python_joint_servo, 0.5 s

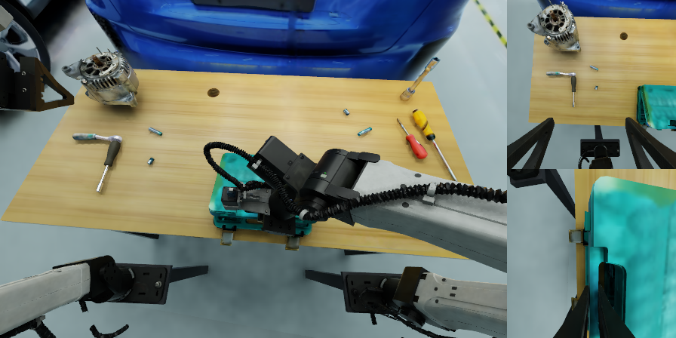R joints 56 90 59 -42 -16 -28, 149 -13 84, -6 38 -92, 99 -5 -9, 12. L joints 12 78 99 -84 6 11, 281 354 309, 47 -1 -88, -1 -100 1, 94. Camera 56 -3 548, 42 3 -91, 3 -100 -1
right.servo_j([0.973, 1.573, 1.026, -0.727, -0.271, -0.488])
right.gripper.move(0.012)
left.servo_j([0.218, 1.365, 1.724, -1.458, 0.109, 0.200])
left.gripper.move(0.094)

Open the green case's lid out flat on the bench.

right.servo_j([0.748, 1.718, 1.613, -1.168, -0.301, -0.747])
right.gripper.move(0.008)
